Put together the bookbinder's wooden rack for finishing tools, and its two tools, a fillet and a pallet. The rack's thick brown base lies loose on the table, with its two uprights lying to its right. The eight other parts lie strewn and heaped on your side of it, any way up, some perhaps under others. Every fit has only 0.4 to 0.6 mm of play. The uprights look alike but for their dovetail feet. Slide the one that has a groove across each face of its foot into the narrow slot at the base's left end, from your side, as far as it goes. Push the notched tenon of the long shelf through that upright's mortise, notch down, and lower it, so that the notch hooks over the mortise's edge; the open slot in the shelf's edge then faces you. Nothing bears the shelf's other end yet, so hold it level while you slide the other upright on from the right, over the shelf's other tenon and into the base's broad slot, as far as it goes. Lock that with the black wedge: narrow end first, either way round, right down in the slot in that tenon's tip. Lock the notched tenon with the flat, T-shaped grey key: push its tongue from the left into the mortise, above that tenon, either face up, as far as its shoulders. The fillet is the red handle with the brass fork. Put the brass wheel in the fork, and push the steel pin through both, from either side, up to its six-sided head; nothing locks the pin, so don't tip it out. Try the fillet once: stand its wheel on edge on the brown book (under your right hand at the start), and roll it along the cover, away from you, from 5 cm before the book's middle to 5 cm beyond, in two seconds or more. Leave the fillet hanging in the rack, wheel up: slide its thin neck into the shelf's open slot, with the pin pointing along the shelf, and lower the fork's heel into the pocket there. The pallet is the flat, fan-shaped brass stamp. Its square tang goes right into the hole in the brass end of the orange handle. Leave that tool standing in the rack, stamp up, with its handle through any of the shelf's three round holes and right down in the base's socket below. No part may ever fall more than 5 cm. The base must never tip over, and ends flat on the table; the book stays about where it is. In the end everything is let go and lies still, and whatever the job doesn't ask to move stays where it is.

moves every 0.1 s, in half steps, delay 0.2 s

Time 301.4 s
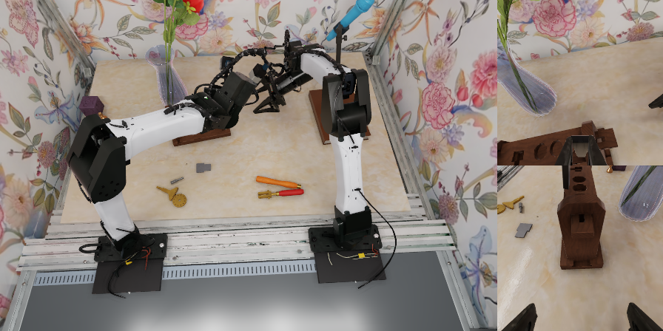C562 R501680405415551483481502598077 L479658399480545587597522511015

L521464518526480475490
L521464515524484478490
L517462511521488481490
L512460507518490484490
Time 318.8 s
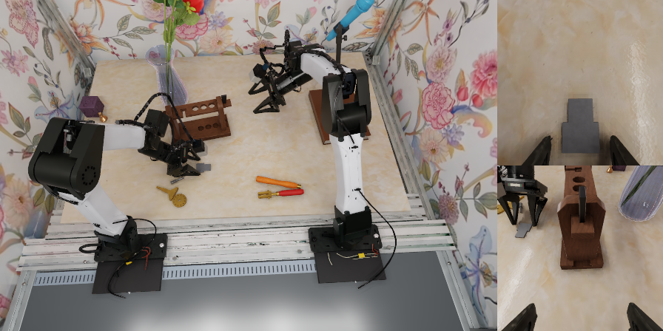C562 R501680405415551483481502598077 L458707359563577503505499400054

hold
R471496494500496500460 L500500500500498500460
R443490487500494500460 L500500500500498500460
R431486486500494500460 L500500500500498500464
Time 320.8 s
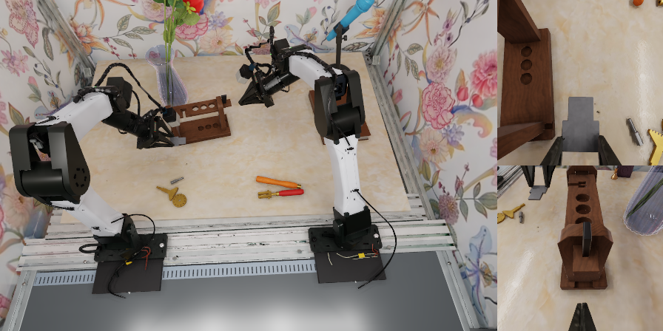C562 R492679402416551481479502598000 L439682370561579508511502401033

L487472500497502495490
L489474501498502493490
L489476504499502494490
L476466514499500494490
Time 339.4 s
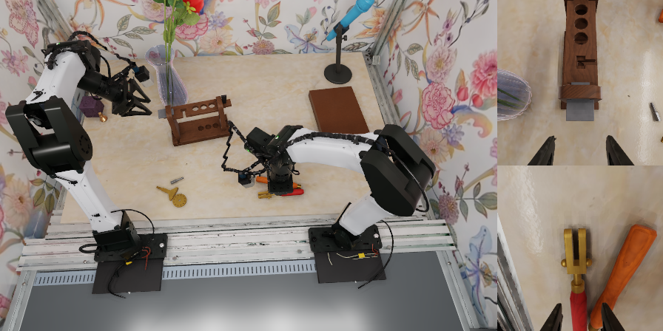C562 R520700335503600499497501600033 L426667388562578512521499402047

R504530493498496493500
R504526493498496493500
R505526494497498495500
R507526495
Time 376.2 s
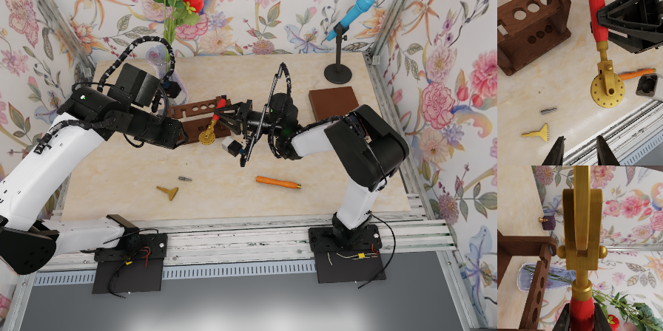C562 R476659374404503526497400502019 L457652349538587531590474465031

L470548480462452492500
L473548480461452494500
L473548480461452494500
L474548481461450494500
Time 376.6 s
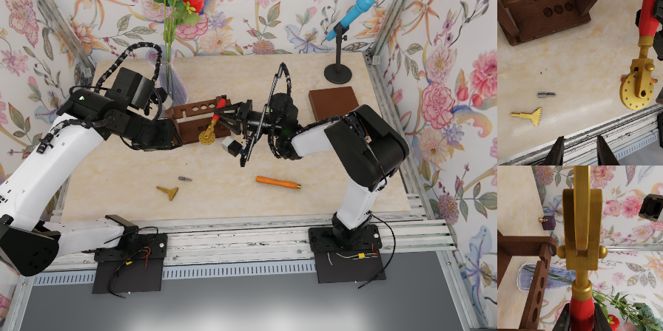C562 R476659374404503526497400502019 L452657348535590525593466491031

L474552484461450494500
L476554482461450494500
L476556485460450495500
L480558486460450495500
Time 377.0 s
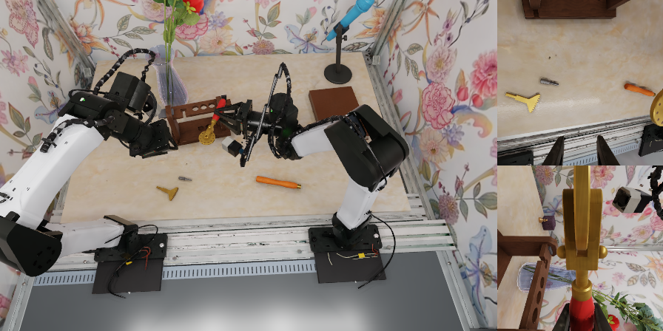C562 R476659374404503526497400502019 L448661347534592521591462518031

L482558487460450495500
L483558489460450495500
L485556493463448495500
L487556494464448496500
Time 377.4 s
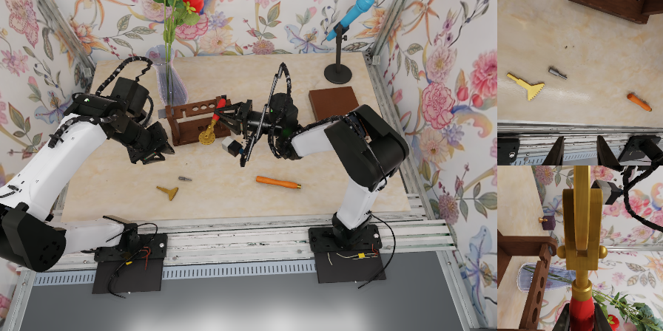C562 R476659374404503526497400502019 L445668347533594514583465544031

L488558495464448496500
L488558495464448496500
L490558497463448498500
L493558496463448498500
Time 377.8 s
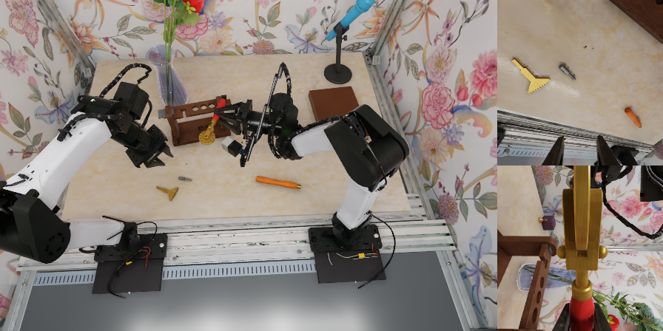C562 R476659374404503526497400502019 L443675348533594507566472570031

L494558498463448498500
L494560495463446498500
L495562496463446498500
L497562497462446499500
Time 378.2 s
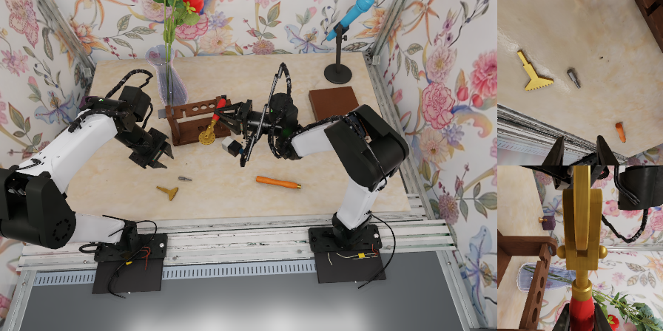C562 R476659374404503526497400502019 L442681349533594503550480585031

L502562494469458500500
L505558491476468501500
L506552487482478500500
L506544487483484502500
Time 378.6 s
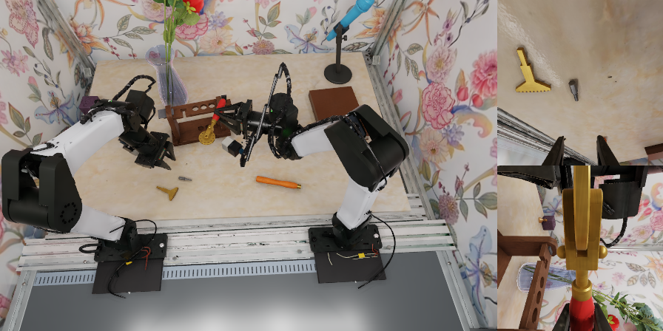C562 R476659374404503526497400502019 L442689351534594499531490595031

L506540487483488502500
L504538483485490503500
L504538480486492501500
L504538477485492503500
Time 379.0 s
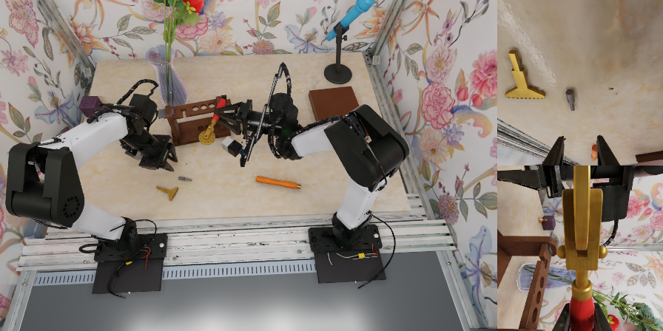C562 R476659374404503526497400502019 L442693353535594500525491597031

L506538477483494502500
L505532475485494503500
L503526474485496503500
L502520473486498501500
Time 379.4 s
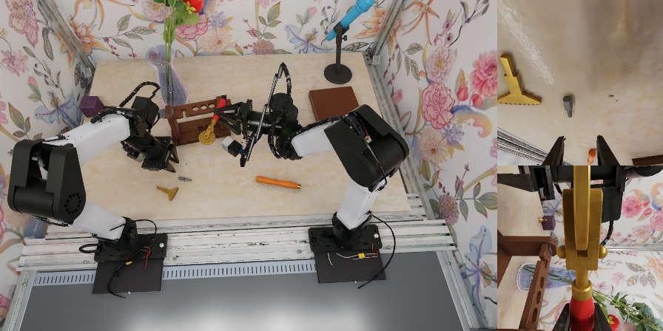C562 R476659374404503526497400502019 L443695353535594499522492597031

L501518474487498503500
L502518473485498503500
L500520472485498503500
L501518474487498503500
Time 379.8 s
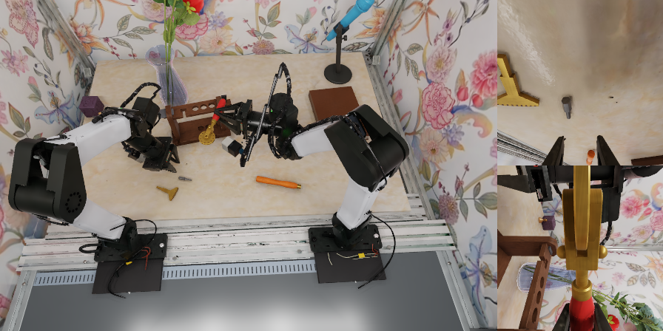C562 R476659374404503526497400502019 L443696353535594500521492597031

L498512477490498502500
L497504487493500502500
L499500494
hold
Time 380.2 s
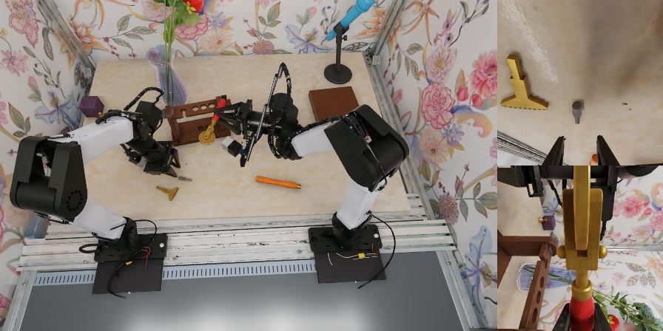C562 R476659374404503526497400502019 L443698350534594495521497598031

hold
L499496504
L499496504
L501496506
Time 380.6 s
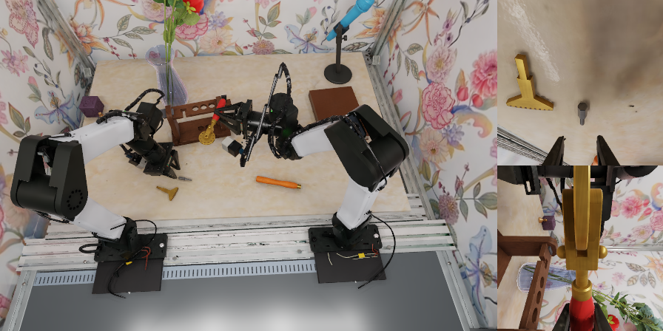C562 R476659374404503526497400502019 L443699349534594493521500598031

L501496506
L499496507
L501498506
hold
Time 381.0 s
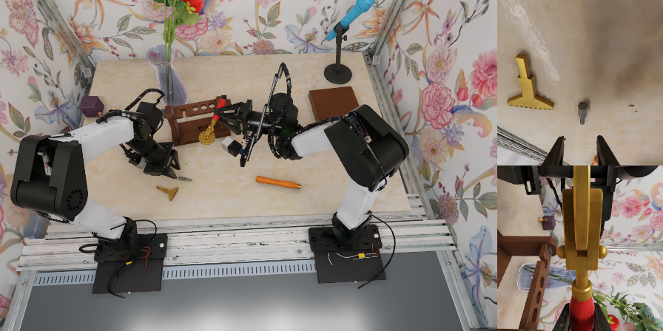C562 R476659374404503526497400502019 L443698350534594493521499598031

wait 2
L500508500
L500518500
L503526500501500498500
L504532498
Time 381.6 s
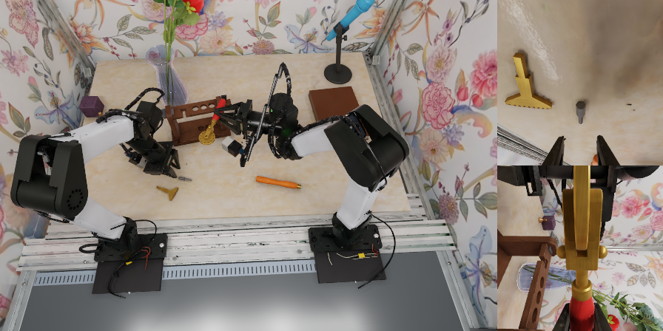C562 R476659374404503526497400502019 L443699350534594494521499598031

L504532495
L504530495
L505526497
L507526495
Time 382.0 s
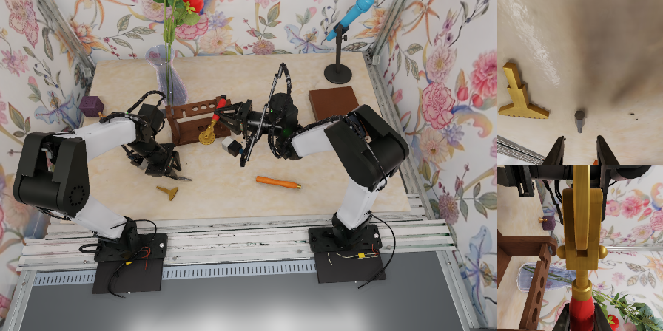C562 R476659374404503526497400502019 L444702350534594494521499598031

L507526495
L507528495
L505528494
L505524494
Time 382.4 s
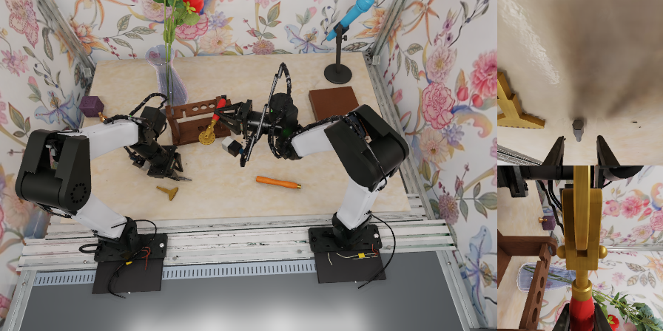C562 R476659374404503526497400502019 L444704350534594494522498598031

L504516493
L502512494
L502510494
L502510491
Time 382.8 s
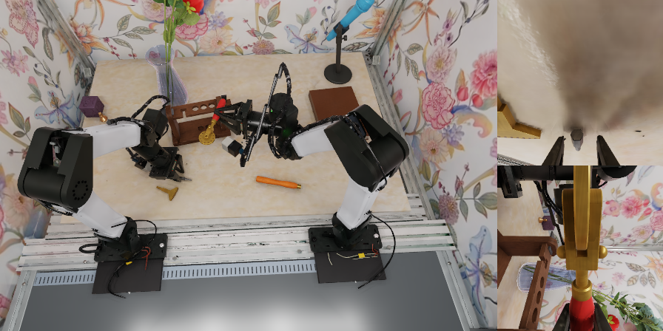C562 R476659374404503526497400502019 L445706351534594494522498598031

L502510491
L502508491
L501504496
hold
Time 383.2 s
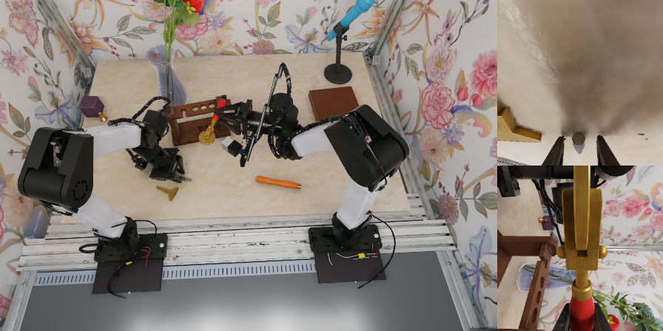C562 R476659374404503526497400502019 L445707350534594494521498598031

hold
hold
hold
L500500500498500499469
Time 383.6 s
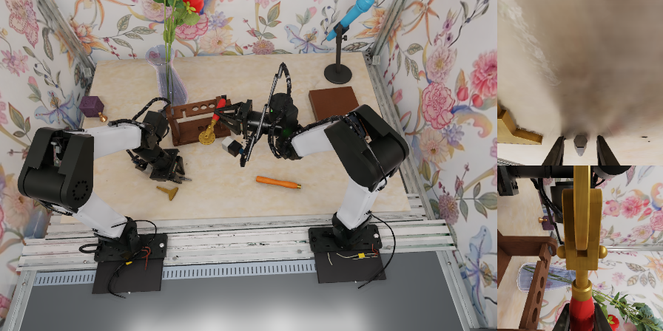C562 R476659374404503526497400502019 L445708350535594494521498598031

L500500500500500500469
L500500500500500500488
L498500499500500500491
L498500499500500500491
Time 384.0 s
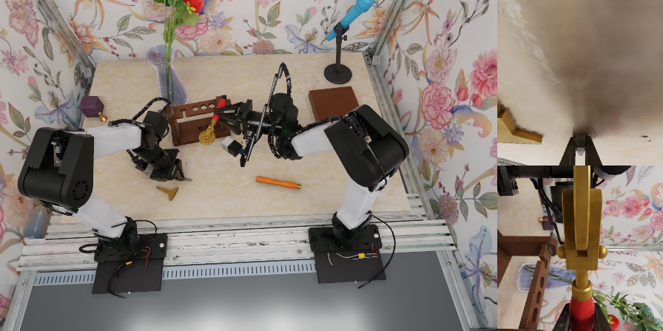C562 R476659374404503526497400502019 L445707350535594494521498598010

L500500500500500500491
L498464499
L498430499503502500491
L496404492515512504491
L499392489529524506491
L497406479534532510491
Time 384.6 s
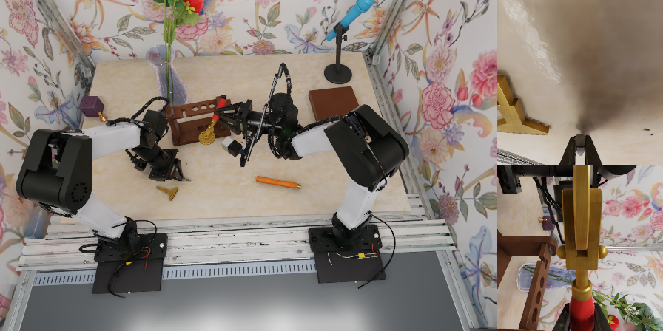C562 R476659374404503526497400502019 L445702349535594495521497598010

L493422474535536514491
L493432481536536517491
L493434489540538518491
L494436495543538517491
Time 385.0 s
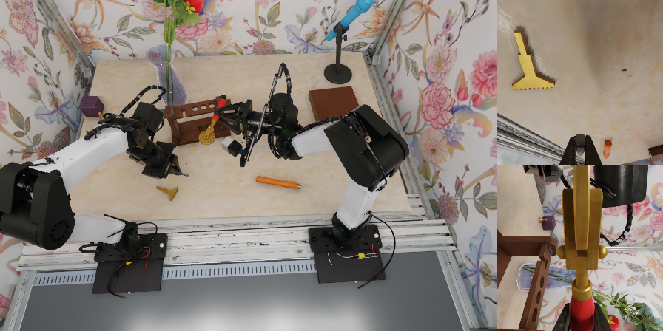C562 R476659374404503526497400502019 L446689345533594506537481591010

L496434499546538517491
L497432503547538516491
L499430507548538517491
L501430511550538515491
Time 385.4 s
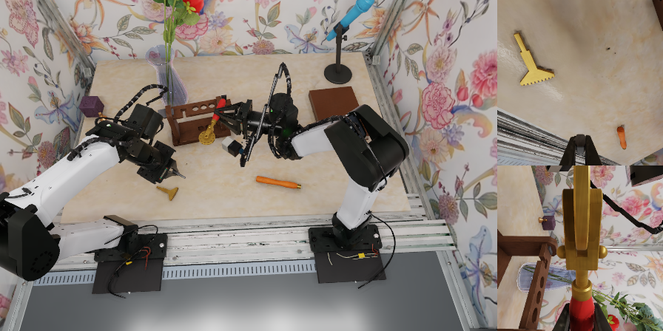C562 R476659374404503526497400502019 L447681342530594517555468577010

L504430514550536515491
L506430515550536515491
L507428516551536514491
L509428520552536515491
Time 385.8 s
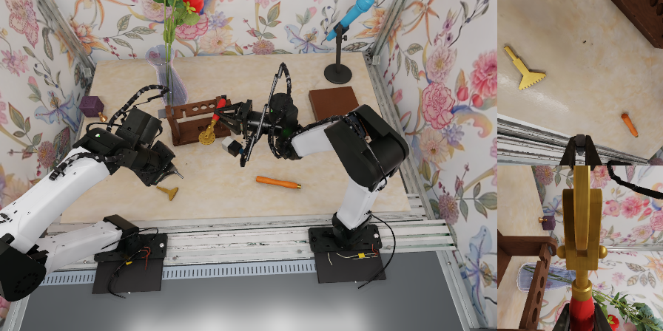C562 R476659374404503526497400502019 L448674340529591530570459558010

L509428523554536514491
L514426527555536512491
L517422530556536511491
L521418534560536509491
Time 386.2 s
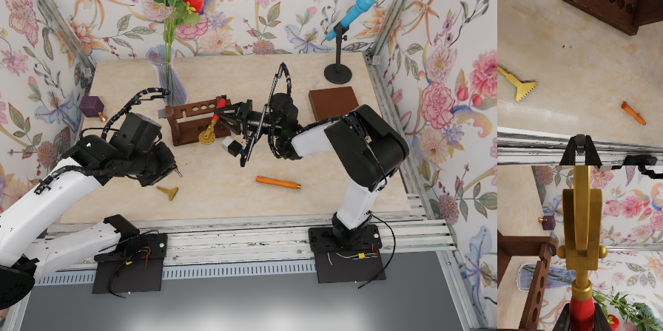C562 R476659374404503526497400502019 L450668339530587540582455536010

L525416536560536509491
L528416539560536506491
L529418540560536506491
L532418540560538506491
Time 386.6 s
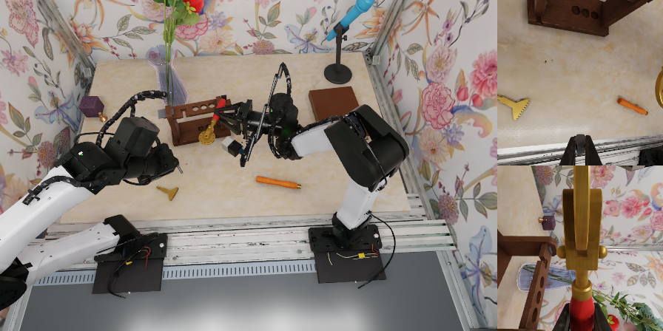C562 R476659374404503526497400502019 L453663340534579550589455510010

L533418538560538506491
L536422538560538506491
L536426538560538506491
L539428538560540506491
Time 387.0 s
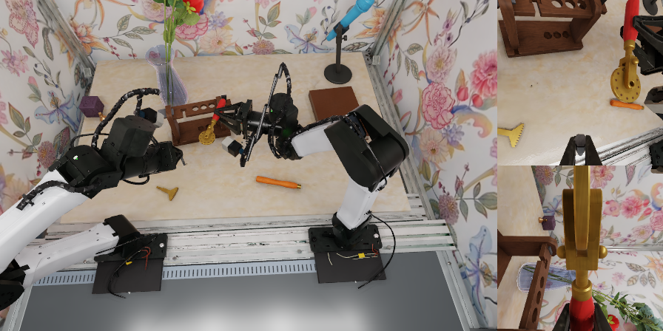C562 R476659374404503526497400502019 L457656344542570558590460484010

L541430535560540506491
L546428536561542504491
L546426538560542503491
L545428540558540502491
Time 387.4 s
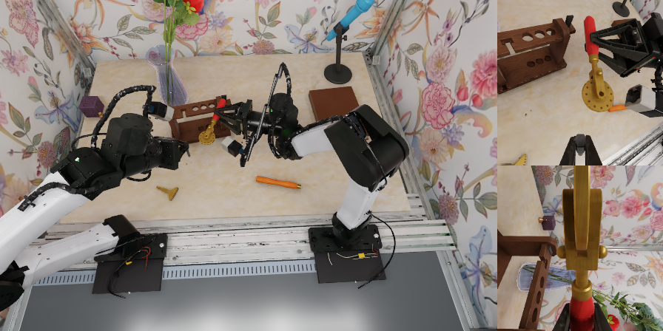C562 R476659374404503526497400502019 L462651347551559563586473456010

L543428539555536499491
L538436532550532500491
L534440528544526497491
L529442524539522496491
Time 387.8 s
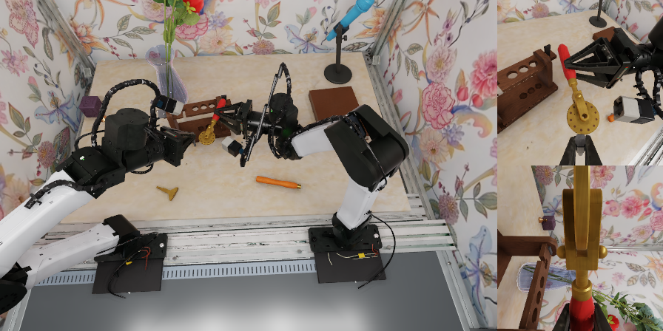C562 R476659374404503526497400502019 L467648351559551563578483440010

L525444523538518495491
L523446522535516495491
L520450522532514496491
L520450522532514496491
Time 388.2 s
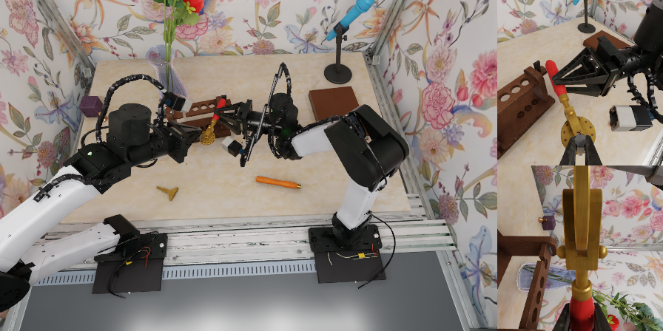C562 R476659374404503526497400502019 L470647353564546561572491431010

L513450519529510493491
L510452516525506492491
L505454512520504491491
L504458511519502493491
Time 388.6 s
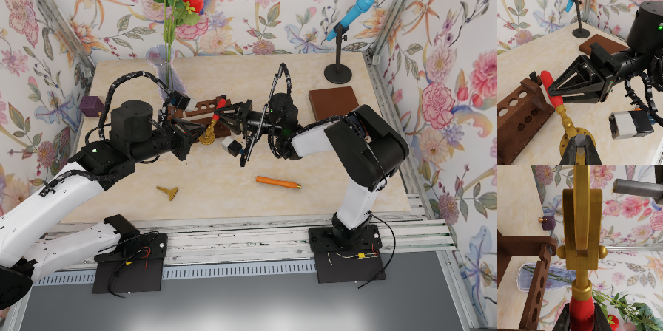C562 R476659374404503526497400502019 L472646354567544560568495427010

L504458511518502491491
L504460511518500491491
L502462510516500493491
L502470507512500495491
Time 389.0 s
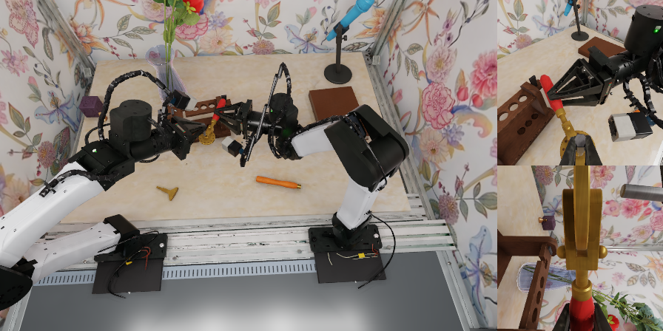C562 R476659374404503526497400502019 L472644355568542561568497427010

L499478504508500496491
L499484502
L500490500
L501494498
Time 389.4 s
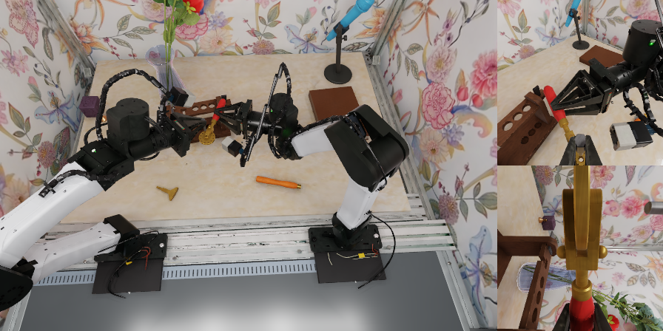C562 R476659374404503526497400502019 L472641356568537563568499426010

L500496500
hold
hold
hold
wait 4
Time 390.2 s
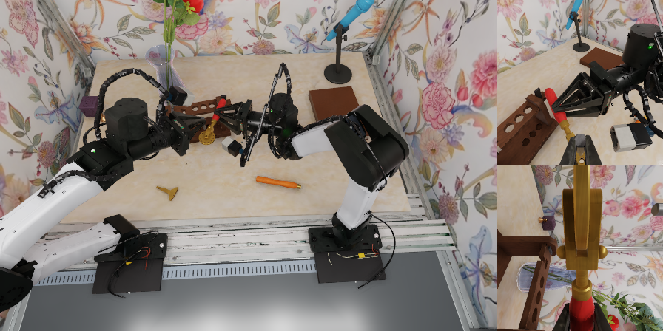C562 R476659374404503526497400502019 L473640356569537563568499426010

hold
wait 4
L500512497500500500509
L500518497
L500524497
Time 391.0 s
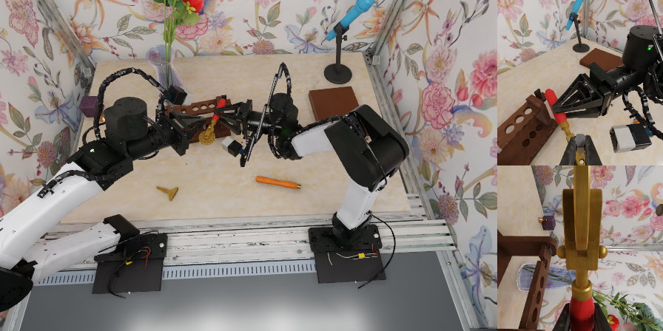C562 R476659374404503526497400502019 L473640356569536563568499426010

L500526497
L500528497
L500526497
L501528496
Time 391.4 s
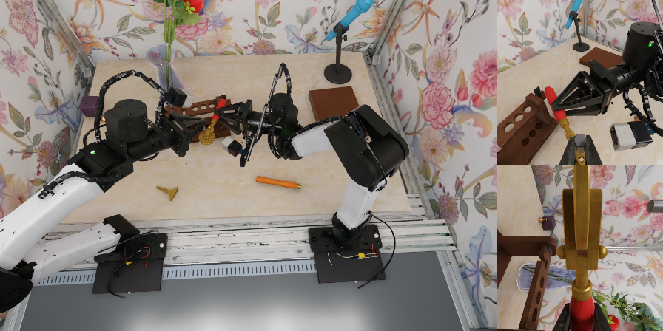C562 R476659374404503526497400502019 L472642356569537563568499426011

L503528497
L501524498
L503516500
L501512498
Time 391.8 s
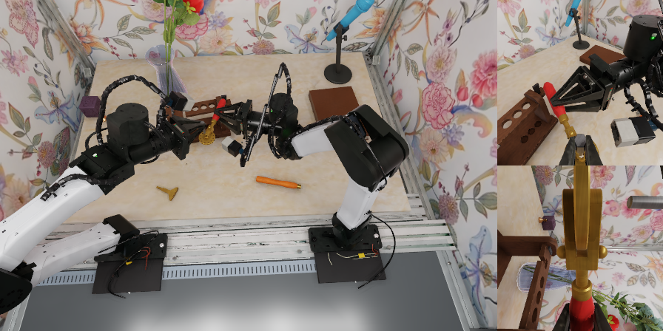C562 R476659374404503526497400502019 L472644355569537563568499426011

L501512498
L501514498
L503514497
L501512498
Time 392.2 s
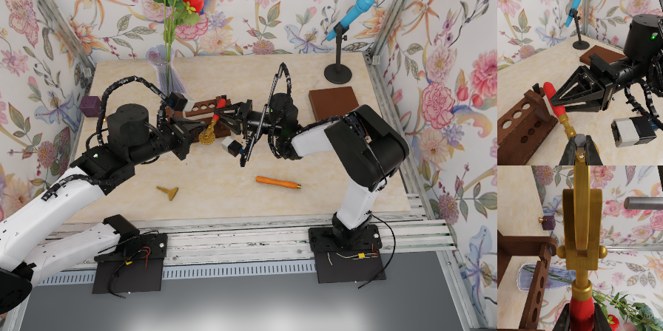C562 R476659374404503526497400502019 L472644355569536563568499426011

L500506500
hold
hold
hold
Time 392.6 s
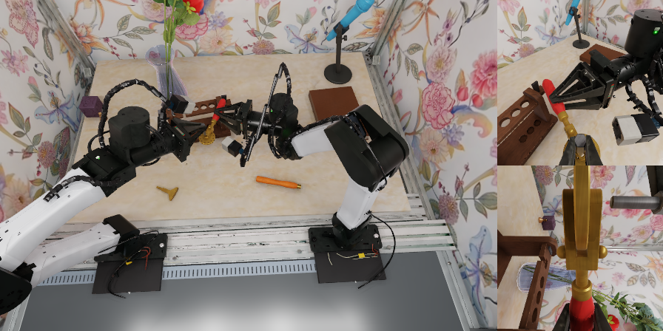C562 R476659374404503526497400502019 L472646355569536563568499426011

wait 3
L500508500
L503512500
L503518500
L503512500
